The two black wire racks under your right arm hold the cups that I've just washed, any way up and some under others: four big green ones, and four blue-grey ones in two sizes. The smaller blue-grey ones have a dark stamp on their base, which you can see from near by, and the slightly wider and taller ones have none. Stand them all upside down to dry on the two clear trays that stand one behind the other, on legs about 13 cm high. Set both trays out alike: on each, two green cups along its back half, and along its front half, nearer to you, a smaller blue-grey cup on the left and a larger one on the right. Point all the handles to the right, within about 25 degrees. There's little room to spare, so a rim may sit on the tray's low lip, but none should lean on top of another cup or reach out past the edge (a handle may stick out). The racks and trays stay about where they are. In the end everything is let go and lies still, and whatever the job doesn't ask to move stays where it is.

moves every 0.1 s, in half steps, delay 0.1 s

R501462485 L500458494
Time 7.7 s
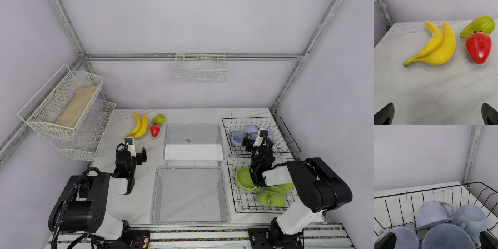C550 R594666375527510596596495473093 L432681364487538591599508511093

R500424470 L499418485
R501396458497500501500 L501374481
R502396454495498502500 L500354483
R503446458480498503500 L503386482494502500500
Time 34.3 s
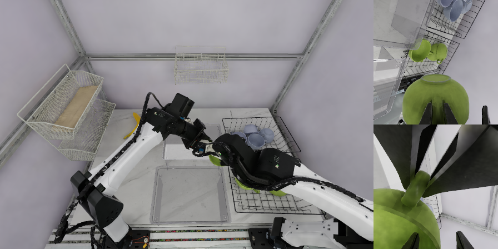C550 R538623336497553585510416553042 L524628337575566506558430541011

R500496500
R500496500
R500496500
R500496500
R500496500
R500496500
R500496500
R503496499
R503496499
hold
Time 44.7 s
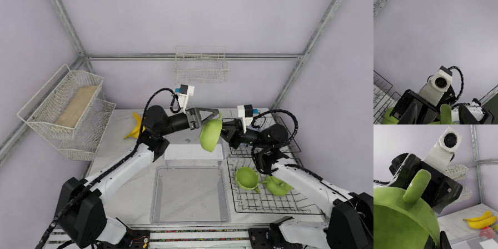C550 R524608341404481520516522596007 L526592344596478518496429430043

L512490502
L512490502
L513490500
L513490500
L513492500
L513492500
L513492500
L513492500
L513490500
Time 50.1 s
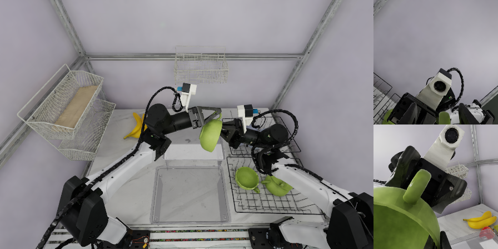C550 R524607341404481520516522596007 L528591344596477518496429429044

L498488493505502498460
L498488493505500498460
L498490493504502500477
R499496497 L499494497500500500490
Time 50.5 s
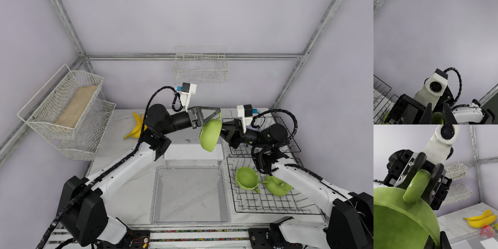C550 R524608341404481520516523596007 L528590344596476517495430428011

R499496497 L499496497500500500489
R499496497 L499496497500500500489
R501496498 L499494497
R501496498 L499494497
R501496498502500501518 L499494497
R499496497502500501518 L499496497
R499498497503500499515 L499494497
R500508496 L498486495
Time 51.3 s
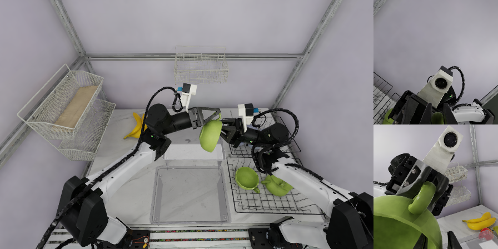C550 R525606341404480521516521596024 L528591344596478517497429430011

R500516496 L496480492506500496490
R498516495 L496478492507500494490
R522522491495498496500 L496478492507502494490
R546528485495498496500 L496476492507502494490
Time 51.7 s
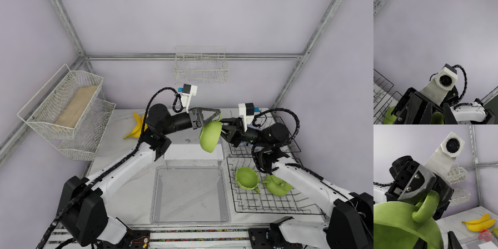C550 R525605341404479521516521596024 L528592344596479518497428430011

R565536479489502494500 L496476492507502494490
R569552470484502492500 L495474492507500494490
R561562467473506488509 L489496507514502507490
R554572469465510485509 L483516522524506522490
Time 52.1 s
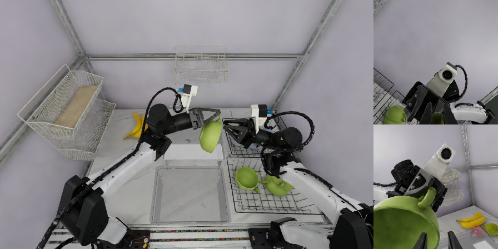C550 R535605340406479527522520595026 L529593345596480517498428430011

R548584473453516483505 L479534533531508533490
R546598481444520479500 L473536543535508538490
R547612488437524479500 L473534539537508539490
R549622495433528479500 L476534531538512542490
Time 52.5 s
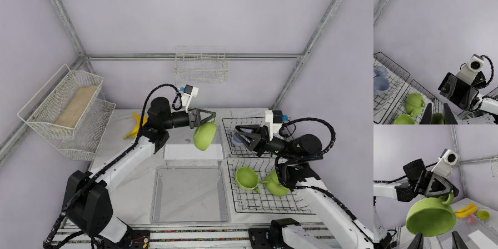C550 R543605335408485536531526591033 L527602350599494515507433426011

R553628496431530479500 L476540530538512542490
R551628493429530478500 L476546531535514543490
R554620488431530479500 L473554533533512544490
R554608482435530480500 L471556532532514546490
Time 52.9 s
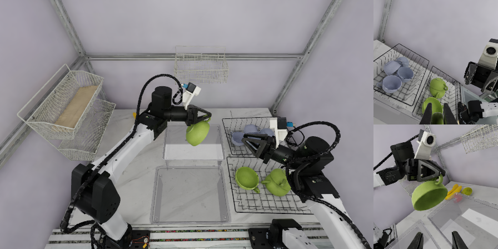C550 R552614333415502553549542576033 L524610357598514512517449416011

R555602473439528482500 L470558529532514546490
R552602468439528482500 L467558532532512546490
R551600466440526482500 L464560534532510546490
R550596463440526482500 L463560535531510548490
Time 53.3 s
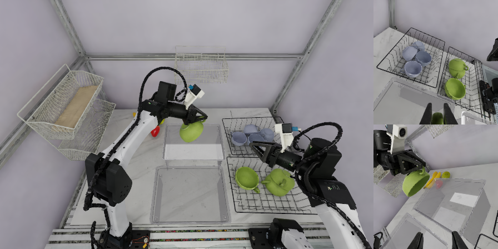C550 R562623332430525567567554550033 L522622365592538509523468408011

R551592461442526485500 L463558537531510548490
R549588459444526485500 L462556539531510548490
R550590457444526485500 L462556539531508548490
R550588457443526487500 L462554539529508547490
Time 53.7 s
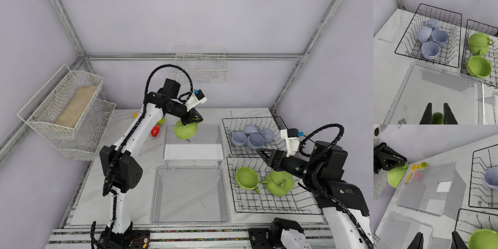C550 R571631329446544571579556525033 L518633372580558512523487404011

R550586457443526487500 L465554536526508544490
R548584456443526487500 L470554536523508543490
R546582455443526487500 L474560524512506536490
R549580454445526488500 L480562518503504531490
